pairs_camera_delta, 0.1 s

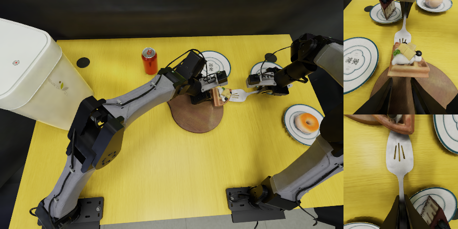R 362 -96 643, -24 30 93, -4 -95 30, 11. L 150 -80 632, 70 15 70, 14 93 -34, 40. Camera 612, 3 -35 -93

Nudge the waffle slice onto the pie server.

R: position x=+1 y=+0 z=+3 rotation rx=+0.1 ry=+0.1 rz=-0.3 grip=-11 | L: position x=+1 y=+5 z=+13 rotation rx=-1.6 ry=-1.6 rz=+0.0 grip=-1
